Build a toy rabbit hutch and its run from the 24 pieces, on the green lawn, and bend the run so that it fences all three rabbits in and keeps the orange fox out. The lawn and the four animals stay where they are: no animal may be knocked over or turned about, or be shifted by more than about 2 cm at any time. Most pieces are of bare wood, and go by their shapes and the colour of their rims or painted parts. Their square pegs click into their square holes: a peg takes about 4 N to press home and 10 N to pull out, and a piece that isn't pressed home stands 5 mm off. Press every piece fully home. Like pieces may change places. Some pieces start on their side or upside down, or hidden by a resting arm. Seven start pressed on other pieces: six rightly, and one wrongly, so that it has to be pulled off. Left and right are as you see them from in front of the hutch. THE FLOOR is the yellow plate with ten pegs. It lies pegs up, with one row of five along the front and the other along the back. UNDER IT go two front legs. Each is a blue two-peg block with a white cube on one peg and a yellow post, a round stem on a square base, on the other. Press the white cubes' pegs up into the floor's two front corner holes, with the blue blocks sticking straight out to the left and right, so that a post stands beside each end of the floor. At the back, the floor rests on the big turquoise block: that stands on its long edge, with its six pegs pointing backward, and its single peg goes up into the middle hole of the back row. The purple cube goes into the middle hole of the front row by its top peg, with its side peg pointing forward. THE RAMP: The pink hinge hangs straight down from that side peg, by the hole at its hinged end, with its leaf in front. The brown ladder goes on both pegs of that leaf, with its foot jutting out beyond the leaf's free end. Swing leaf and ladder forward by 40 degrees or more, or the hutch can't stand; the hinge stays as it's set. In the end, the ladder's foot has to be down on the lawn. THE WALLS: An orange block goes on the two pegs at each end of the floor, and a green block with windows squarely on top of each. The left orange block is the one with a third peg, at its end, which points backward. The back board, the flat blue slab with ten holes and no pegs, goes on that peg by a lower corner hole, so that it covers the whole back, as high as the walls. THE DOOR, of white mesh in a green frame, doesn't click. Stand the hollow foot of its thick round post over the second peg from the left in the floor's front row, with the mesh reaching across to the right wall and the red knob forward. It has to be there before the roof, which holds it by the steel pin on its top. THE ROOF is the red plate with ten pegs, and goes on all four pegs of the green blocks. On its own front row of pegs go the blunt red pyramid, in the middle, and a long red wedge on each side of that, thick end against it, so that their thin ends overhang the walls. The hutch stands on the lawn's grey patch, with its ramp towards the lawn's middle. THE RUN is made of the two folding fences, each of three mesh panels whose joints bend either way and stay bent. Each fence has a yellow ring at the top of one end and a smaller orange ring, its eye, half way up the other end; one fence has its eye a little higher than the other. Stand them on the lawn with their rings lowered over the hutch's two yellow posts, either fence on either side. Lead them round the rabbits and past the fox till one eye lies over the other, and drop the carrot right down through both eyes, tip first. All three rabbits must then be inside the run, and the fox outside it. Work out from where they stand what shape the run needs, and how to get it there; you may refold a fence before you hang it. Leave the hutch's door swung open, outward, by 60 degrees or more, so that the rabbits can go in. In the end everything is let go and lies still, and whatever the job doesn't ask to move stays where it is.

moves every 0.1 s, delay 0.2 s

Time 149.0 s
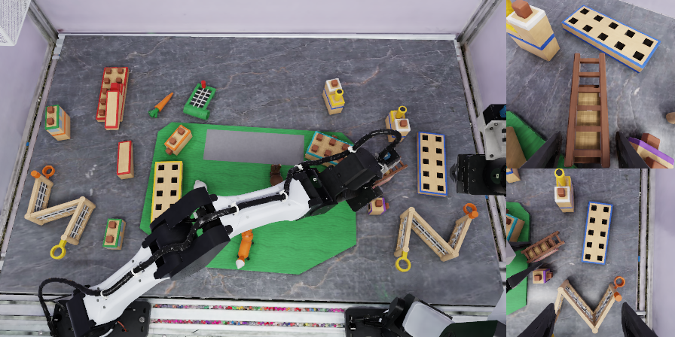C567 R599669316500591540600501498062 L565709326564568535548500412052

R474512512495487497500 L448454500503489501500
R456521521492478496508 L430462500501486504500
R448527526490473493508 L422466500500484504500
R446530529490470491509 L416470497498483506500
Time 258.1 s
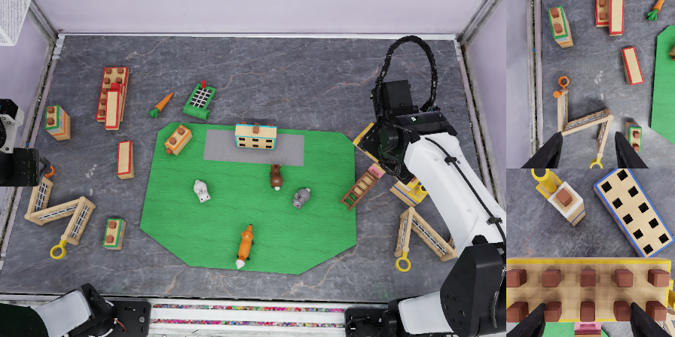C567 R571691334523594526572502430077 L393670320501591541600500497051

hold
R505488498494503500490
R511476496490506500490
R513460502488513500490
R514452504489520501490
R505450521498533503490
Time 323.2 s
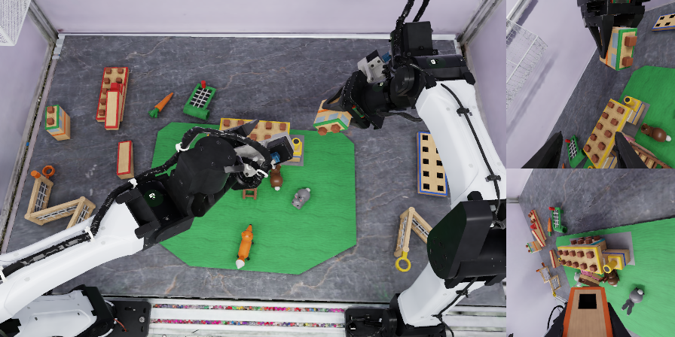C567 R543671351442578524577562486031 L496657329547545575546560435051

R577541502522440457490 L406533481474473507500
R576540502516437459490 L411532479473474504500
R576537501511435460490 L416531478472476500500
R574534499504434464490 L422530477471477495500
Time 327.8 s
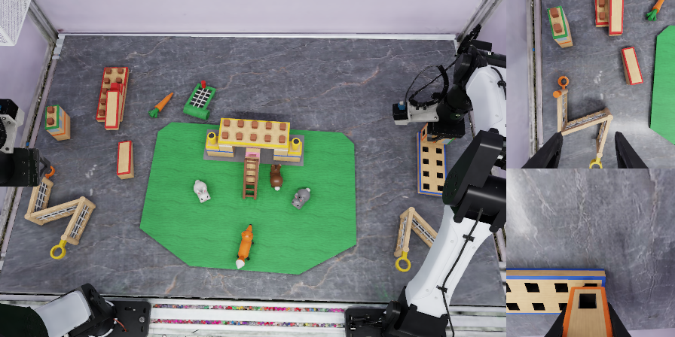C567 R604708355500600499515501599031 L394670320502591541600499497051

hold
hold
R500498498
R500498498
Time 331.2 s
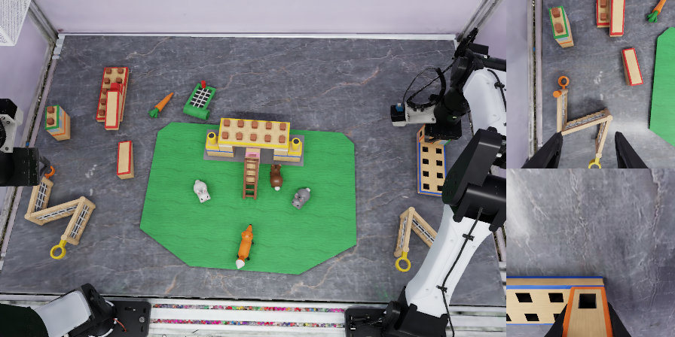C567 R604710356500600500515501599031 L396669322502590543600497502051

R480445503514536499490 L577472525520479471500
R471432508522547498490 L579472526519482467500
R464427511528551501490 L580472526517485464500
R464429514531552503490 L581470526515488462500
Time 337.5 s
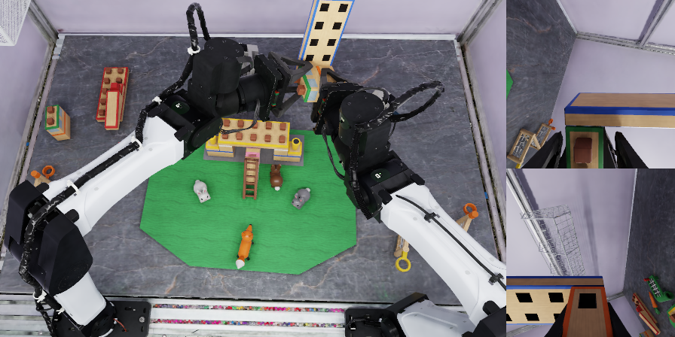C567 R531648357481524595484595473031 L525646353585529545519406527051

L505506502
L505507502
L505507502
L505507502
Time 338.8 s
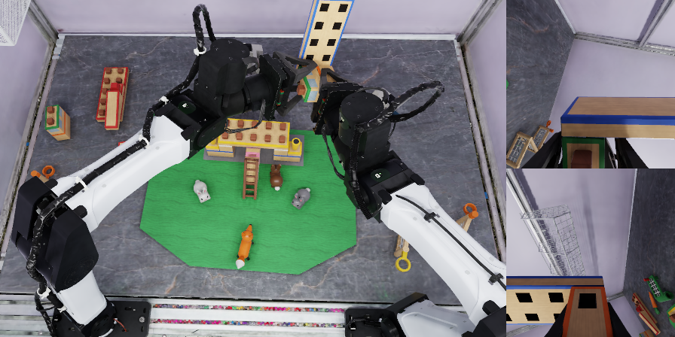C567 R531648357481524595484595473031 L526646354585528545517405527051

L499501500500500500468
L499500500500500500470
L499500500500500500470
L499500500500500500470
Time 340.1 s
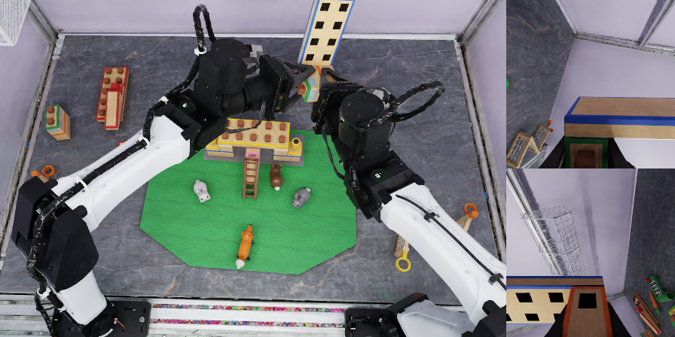C567 R531648357481523595484595473031 L526647354585529545518405528031

R500501500499500500520
R500501500500500500520
R500500500500500500513
L500498500
L500498500
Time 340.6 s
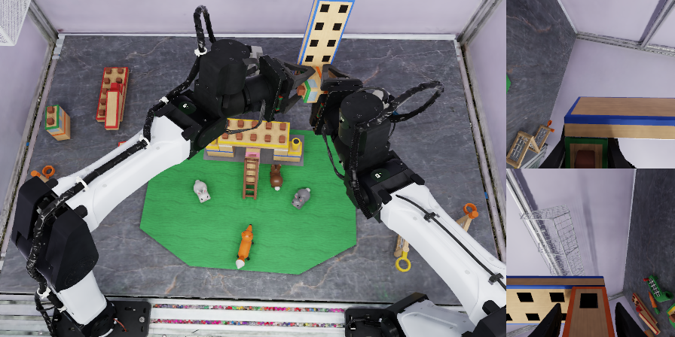C567 R531649357481524595484595473050 L526647354585529545518406528031

L500498500
R503499488499500500500 L500497500
R506498476 L500498500
R508497466498500499500 L500498500
R510497461 L500498500
R512500462497502498500 L490512498500499511490
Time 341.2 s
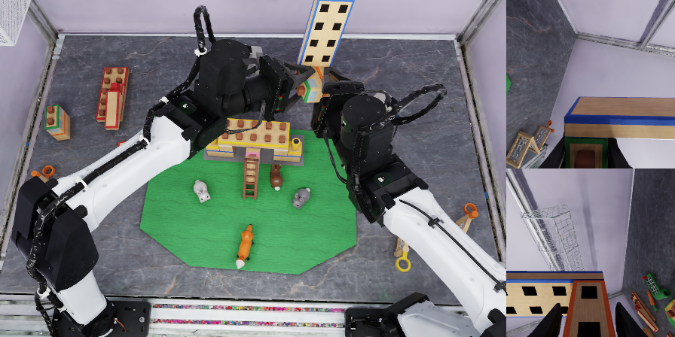C567 R532648354480524595484595473050 L526647354584529545518406528031

R514506464496502498500 L480526497499498522490
R525519468490500478500 L468534494499499534490
R537525471486498460500 L459535492500500542490
R551532471480492440500 L453525491503503545490
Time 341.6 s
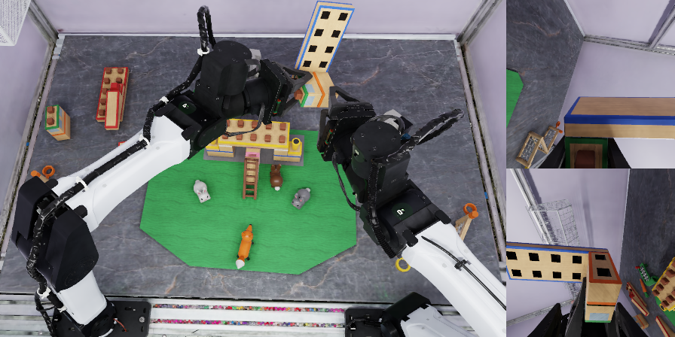C567 R534644340478526594488595471050 L523655353579543545532410530031

R562532469478486429500 L448523491503506548490
R567528467477478429500 L447525492501509549490
R564527464475471433500 L447528493499511549490
R559527465473462440500 L448533494496514549490
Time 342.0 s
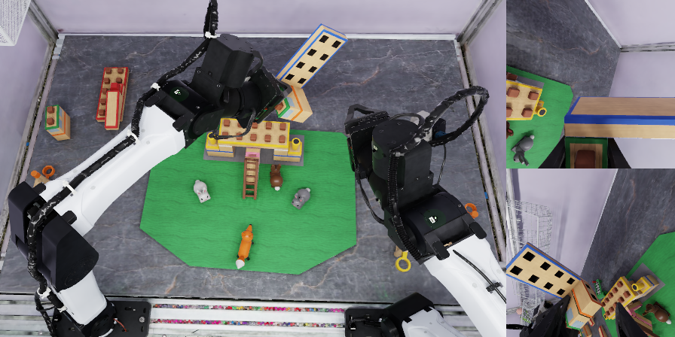C567 R550650333494552585542579455050 L512658352558567546566428521031

R554526466471455446500 L448534492494515548490
R556528471471451453500 L452530495493516544490
R556529475471447459500 L456526497493516541490
R561531478474454470500 L464522503495515534490
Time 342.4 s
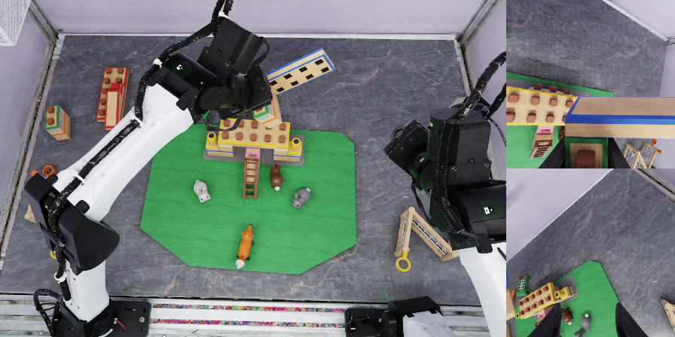C567 R572654325505574567586531459050 L501664353532585542591460509031

R561530482477460479500 L470520506496514529490
R547531483482470490500 L472524502494511525490
R533531486486477497500 L473526498493509522490
R512520490492484500500 L477522494493505517490
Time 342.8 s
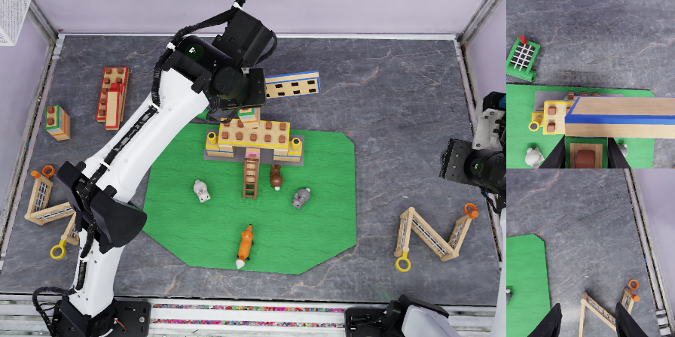C567 R594663319508587548598502481050 L496668357517590539598483497031

R499510494496488501500 L481514493494503512490
R493505496498492502500 L486508495496501508490
R493504496499496503500 L488504496497500506490
R494504497499498503500 L489504497498499505490
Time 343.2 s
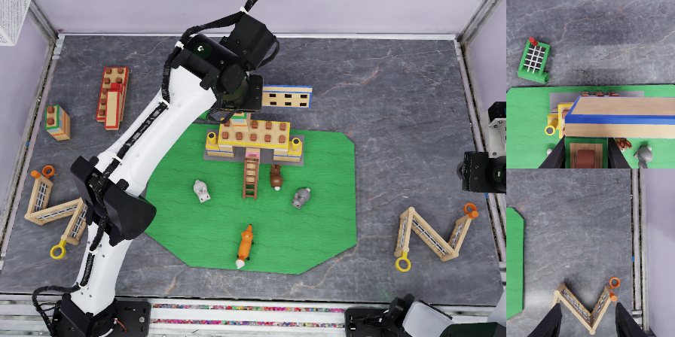C567 R601668317504591542600498495050 L493673357508593536599495491031

R495504497498499503500 L489504497497499505490
R495504496498500503500 L491504498498499504490
R496504496498500503500 L493503498498499503490
R498504498 L496503498
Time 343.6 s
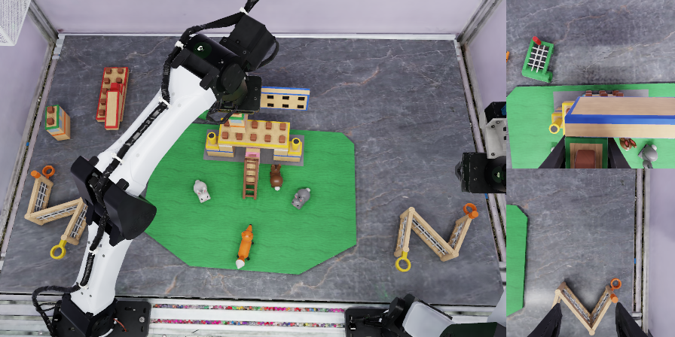C567 R600668317502591542600499498050 L491674357505594535600498491031

R499503498 L499502498
R500503499 L500502499
R500502500
hold
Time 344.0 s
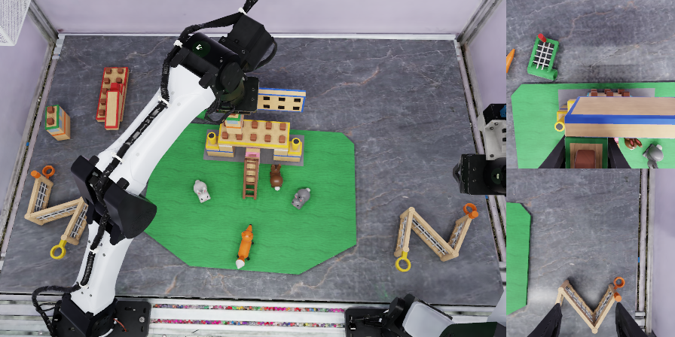C567 R599669316500591541600501498050 L490674356503594534600500491031

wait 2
L500493500502500498490
L499484501503500497490
L493474501505500496490
L487464501507499495490
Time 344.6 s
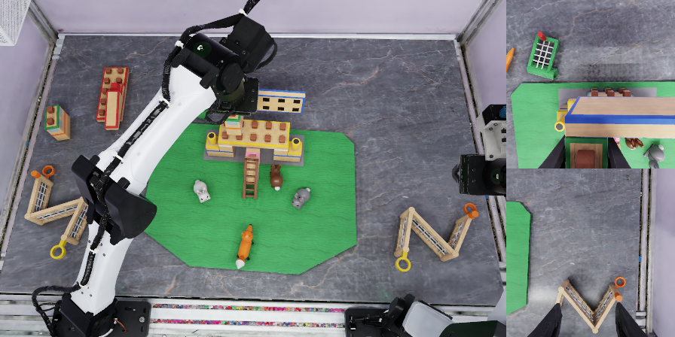C567 R599669316500591540600501498050 L489675356502594533600501491031

L484473500504499497490
L484483498501499499490
L491493501501500499490
L498501502502501498490
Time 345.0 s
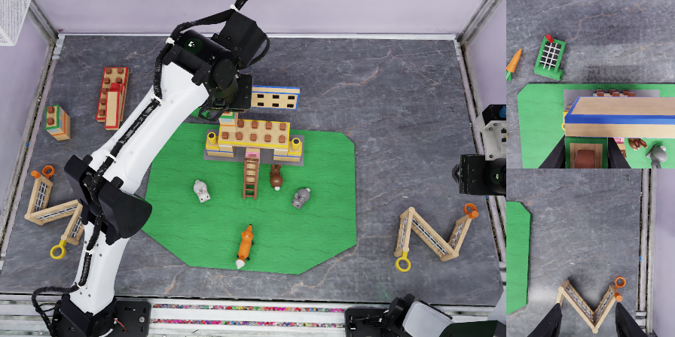C567 R599669316500591540600501498050 L485672358502594535600500493031

L498507498501501499490
L498506496502501498490
L500492498504501497490
L501481500505501495490
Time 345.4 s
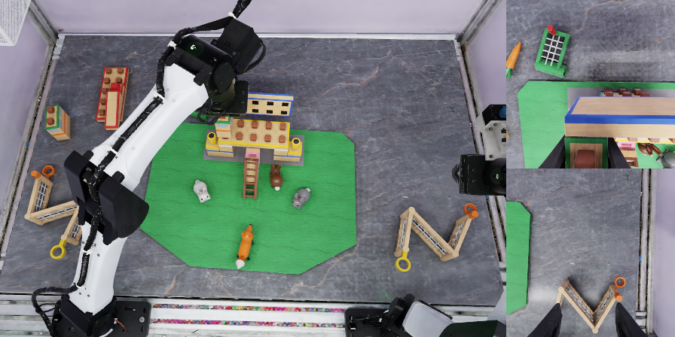C567 R599669316500591540600501498050 L483681356498596529600504493031

L502482502505501496490
L502482501504501496490
L501483500504501496490
L501482500504501496490
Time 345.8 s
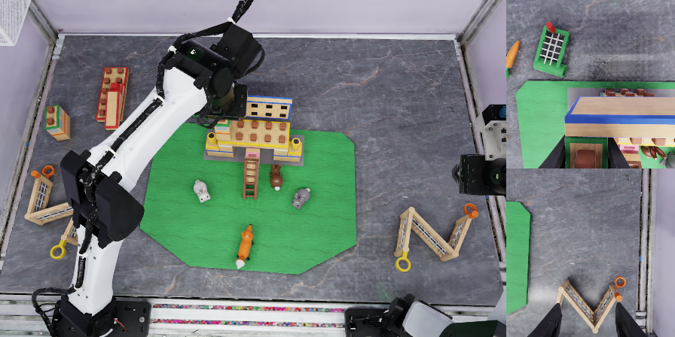C567 R599669316500591540600501498050 L483681356499595531600503493031

L501483499503501497490
L502486500503501497490
L502493500
L502498500
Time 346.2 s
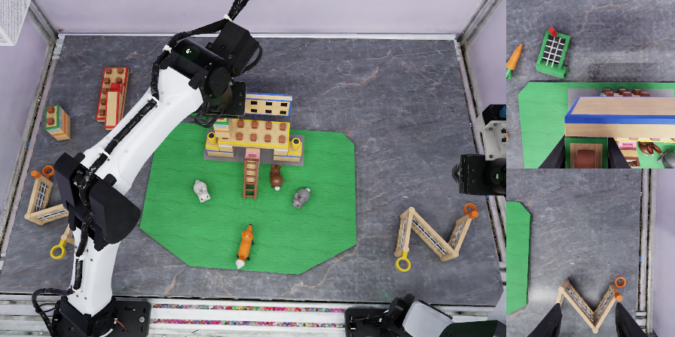C567 R599669316500591540600501498050 L483677356501594533600501492031

hold
hold
hold
hold
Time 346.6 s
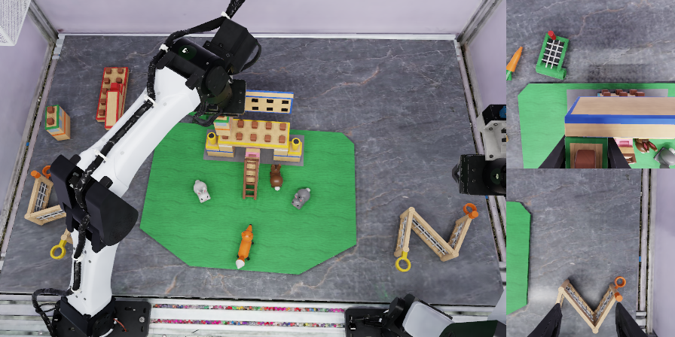C567 R599669316500591540600501498051 L484676356503594534600500492031

hold
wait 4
L500503500
L500507500
L500509500
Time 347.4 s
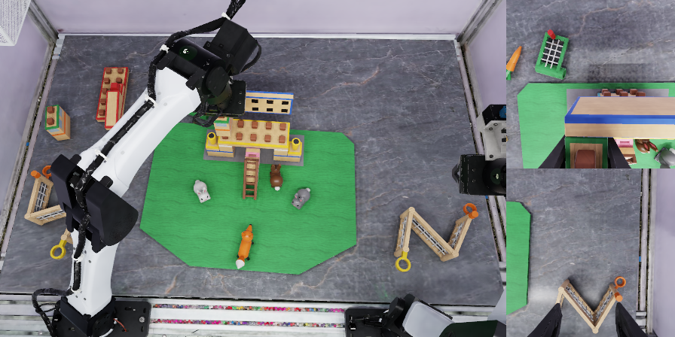C567 R599669316500591540600501498051 L484677356503594534600500492031

L501509501
L502507502
L502505503
L501502502
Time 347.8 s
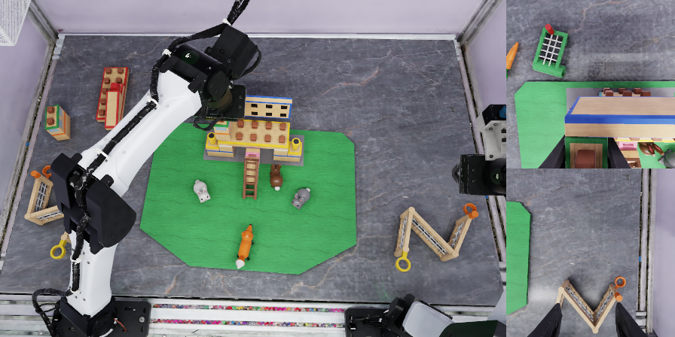C567 R599669316500591540600501498051 L483681356502595533600501492031

L501500502
hold
hold
hold
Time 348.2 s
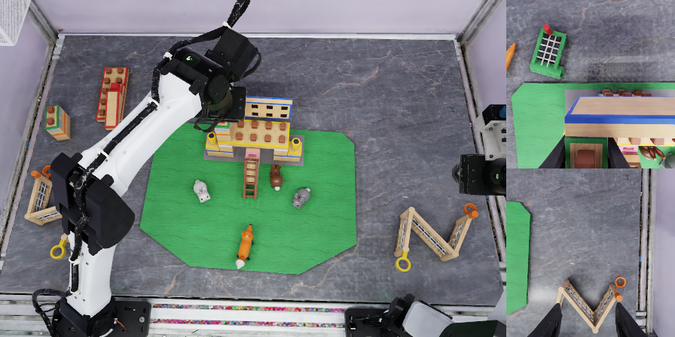C567 R599669316500591540600501498051 L483681356503594534600500492031

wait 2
L500503500
L500505500
L499512498498501502490
L498518495496501502490
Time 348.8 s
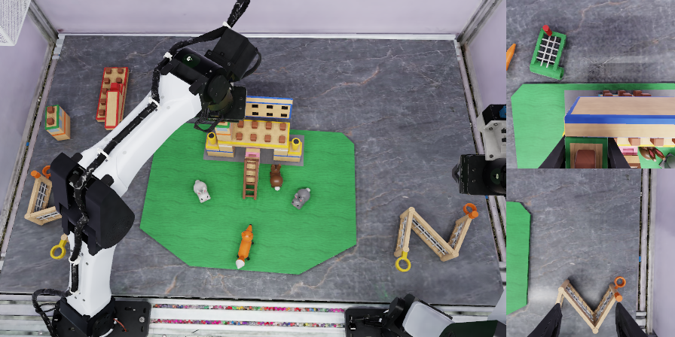C567 R599669316500591540600501498051 L484682356503594534600500492031

L497525491493501504490
L495532487489501505490
L493541484486501507490
L492549480483501508490
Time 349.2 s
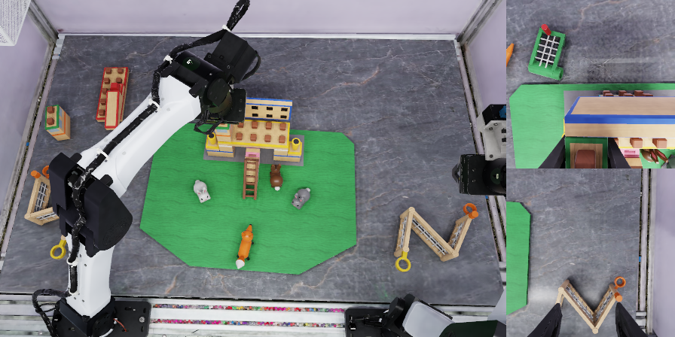C567 R599669316500591540600501498051 L483683356503594534600500491031

L492548480483501508490
L492546482484500508490
L492545482484500508490
L492545482484500508490
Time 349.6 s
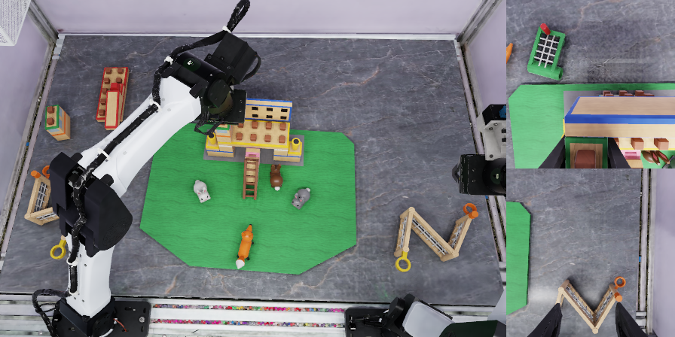C567 R599669316500591540600501498051 L483684356503594534600500491031

L494538485487500507490
L495530489490500505490
L496522493493500504490
L498515496496500503490
L499507499498500501490
L501500502501500500490
hold
L500504501
L500505501
L501505501
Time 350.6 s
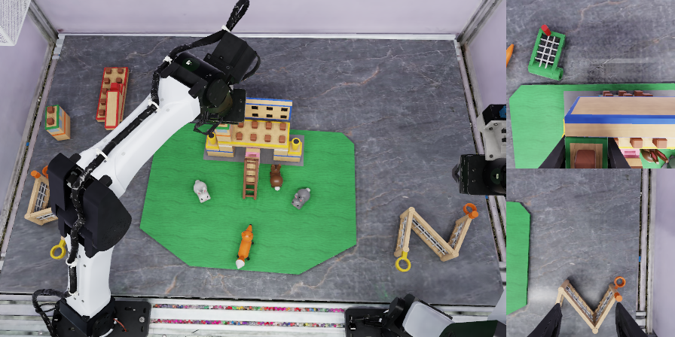C567 R599669316500591541600501498051 L483683356503594535600500491031

L501505501
L501505501
L501505501
L501505501
L501505501
L500505501
L501504501
L500504501
L500504501
L500505500498500501490
L499507499496500501490
L498514495494500503490
L496520492491500504490
L495527489490500504490
L494533486487500505490
L492537483486500506490
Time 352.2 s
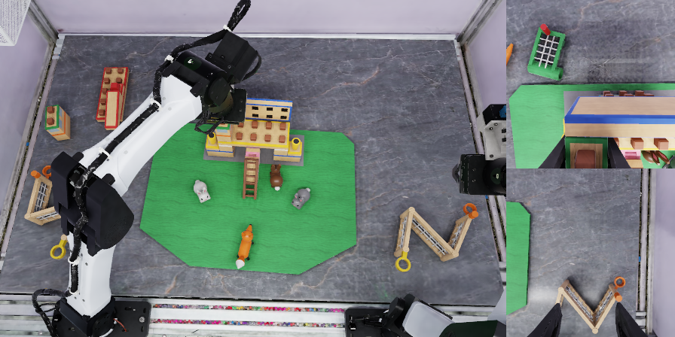C567 R599669316500591541600501498051 L484684356502594533600501491031

L491544479484500507490
L491543480484500507490
L491543481484500507490
L491543481484500507490
L491542481484500507490
L493535484487500506490
L494527488490500504490
L495520491493499503490
L497513494496499502490
L498506497498499501490
L499499500501499500490
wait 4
L499500499500500499522
L499500499500500499522
L499500499500499499520
L500494501
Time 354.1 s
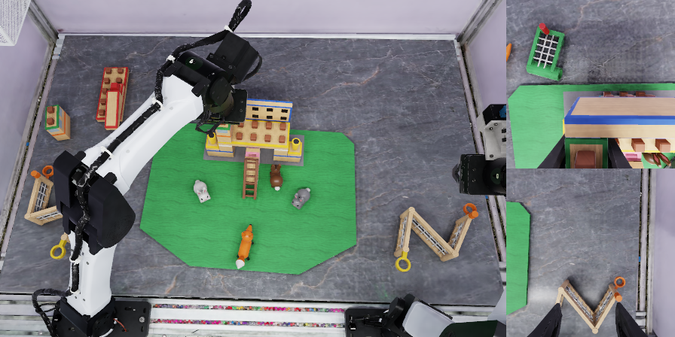C567 R599669316500591541600501498051 L484686356502595532600501491052

L500492502
L499492501
L496483494499500501500
L493474487496500503500
L493465485496500503500
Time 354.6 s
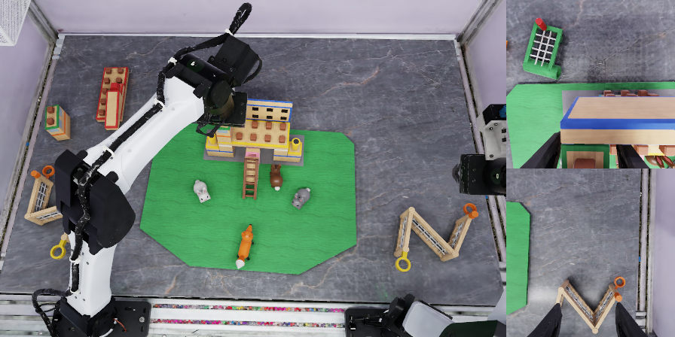C567 R599669316500591541600501498051 L484686356502595532600501491052

L494465484496500503500
L488473476496491504500
L482479468496482506500
L463483469501460506500
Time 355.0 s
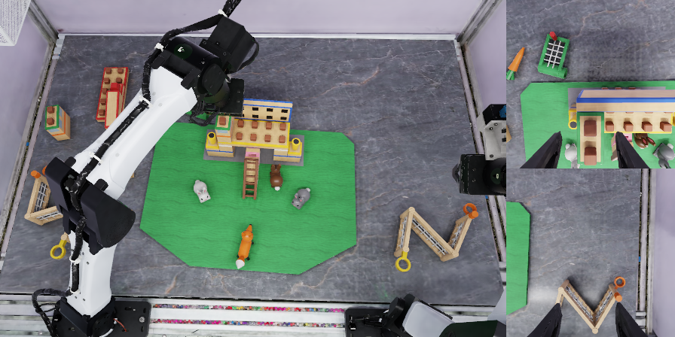C567 R599669316500591541600501498051 L483671355504594535600499493052

L451475473510443506500
L436478484515436507510
L426485492516436508510
L419500501514440510511
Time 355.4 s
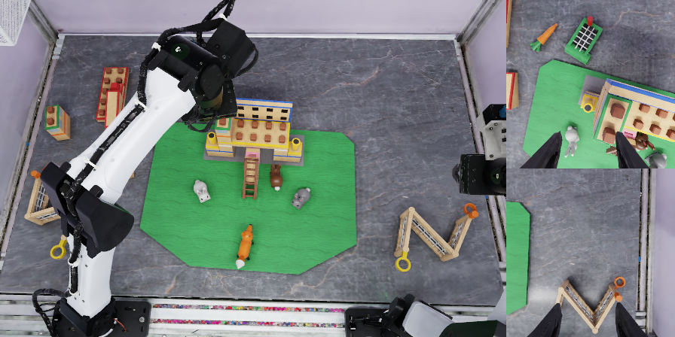C567 R599669316500591541600501498051 L475670350488594533596503528054

L411510509513443511506
L411515514511448513509
L415520515509453515506
L420526517508459516508
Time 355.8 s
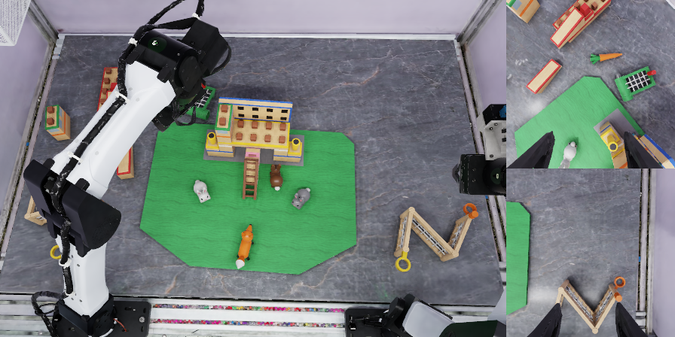C567 R599669316500591541600501498051 L449671355461587529558499582070

L423528518508463516505
L424524518509467516508
L424521519509470517506
L424520517506474517508
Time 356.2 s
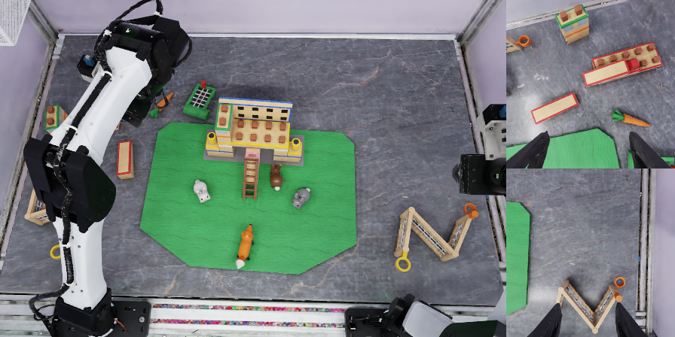C567 R599669316500591541600501498051 L424682362442580514519497598080

L424522514502477517505
L426520506499481515505
L429518497496484513500
L441510486491490511500
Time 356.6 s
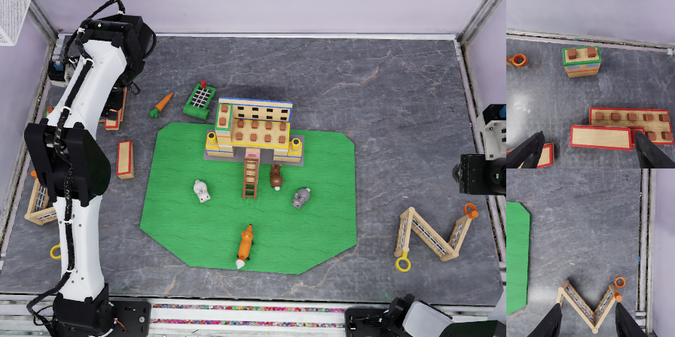C567 R599669316500591541600501498051 L400691371432573502491489599088

L451503484489494509500
L467504485489498507500
L477508487489501506500
L488508489490503505500
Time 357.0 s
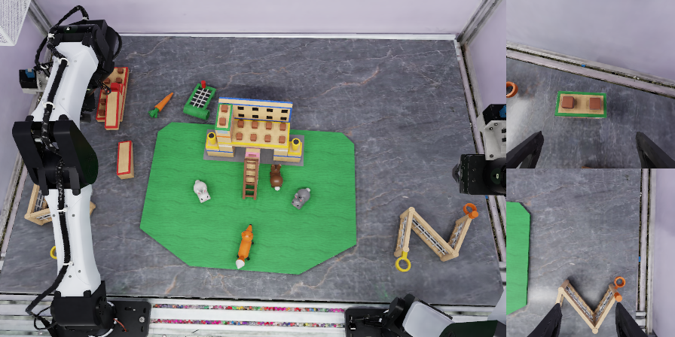C567 R599669316500591541600501498051 L383695369428569491479491597090

L494505492491503504500
L496497495494503504500
L497494496495503504500
L497494496495502504500
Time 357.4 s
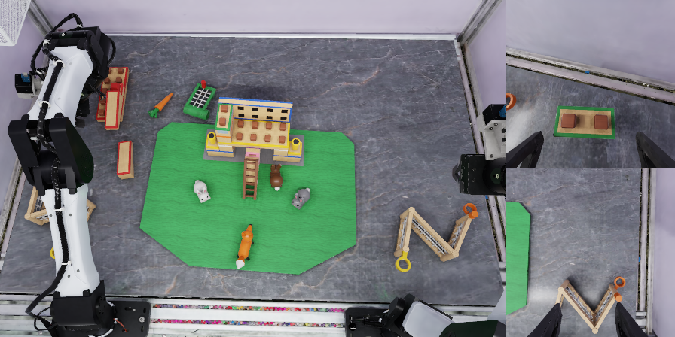C567 R599669316500591541600501498051 L380698367428568488480496598090

L497494495495502504500
L498495494495502503500
L499496495495501502500
L500498495496501501500
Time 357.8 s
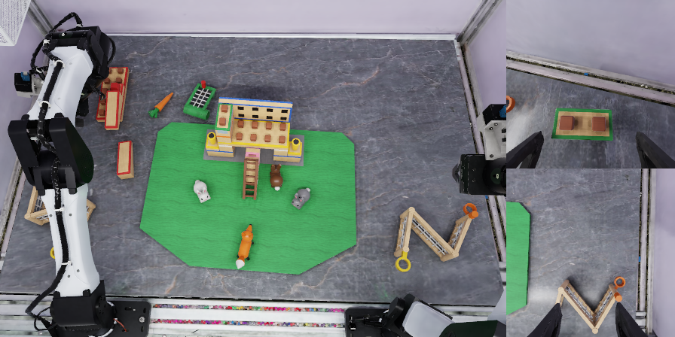C567 R599669316500591541600501498051 L380698368426566489481496598090

L501498497
hold
hold
hold
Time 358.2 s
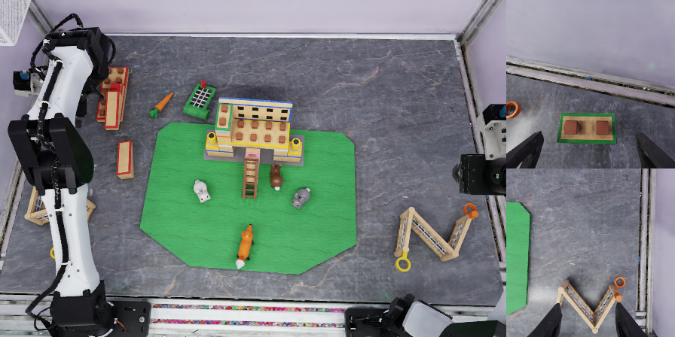C567 R599669316500591541600501498051 L379697366425565487482499598090

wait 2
L498507503502500500500
L496512504504500500500
L493520501503500500500
L491522498501500500500
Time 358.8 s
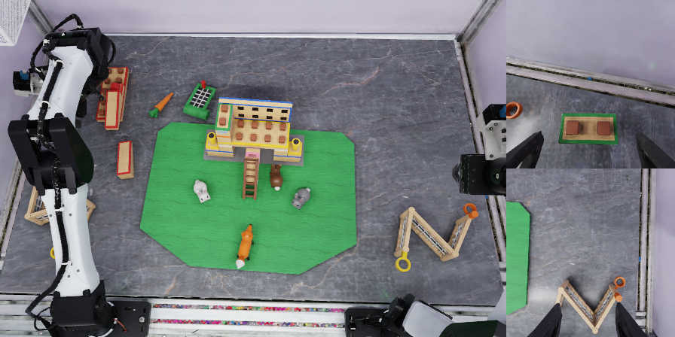C567 R599669316500591541600501498051 L379698366425564486482500598090

L490514500503500500500
L489506502505500500500
L492500504505500501500
L494494505506499501500
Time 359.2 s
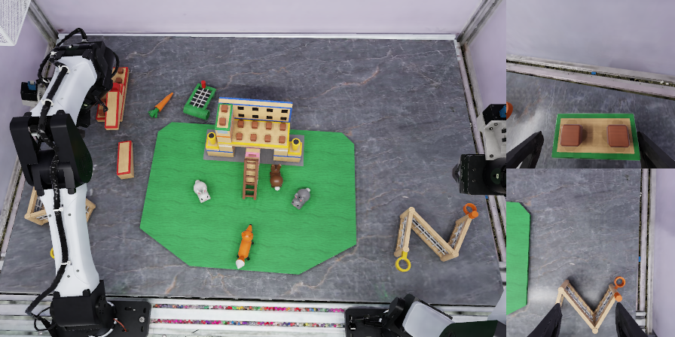C567 R599669316500591541600501498051 L378706364425564484483504598090

L496489506506499501500
L496489505506499501500
L496489505506499501500
L497489505506499501500
